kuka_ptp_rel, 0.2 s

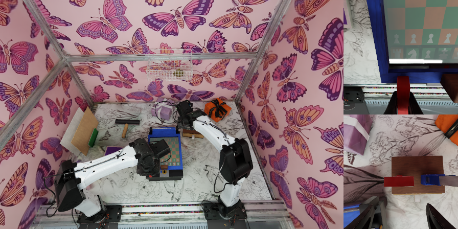R joints 27 106 90 -50 17 31, 419 -146 154, 50 -7 -87, -14 -99 0, 70. L joints -59 94 79 -74 -1 -59, 154 56 131, 1 0 -100, 1 -100 0, 14. Camera -93 -46 888, 63 -1 -78, -2 -100 -1

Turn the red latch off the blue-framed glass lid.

R: GRIP(69.8)
L: PTP_REL {A1 0.04, A2 0.08, A3 0.15, A4 -0.35, A5 -0.26, A6 0.05}
L: GRIP(6.5)
